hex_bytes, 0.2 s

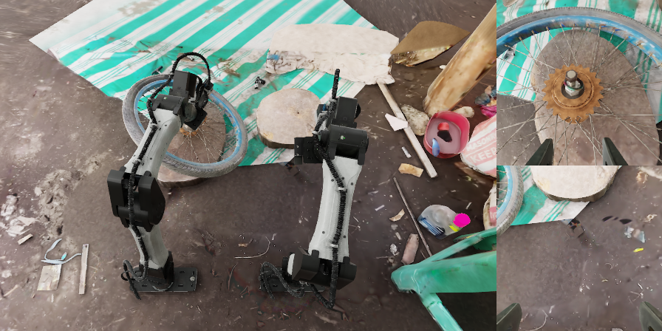R 198 655 424, 1 88 47, 100 -1 0, 94. L -171 738 627, 0 80 60, 81 35 -47, 40. Camera 981, 2 86 50, 100 -2 0

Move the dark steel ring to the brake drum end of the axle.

80080080080080080000083782B8B980F81686792F
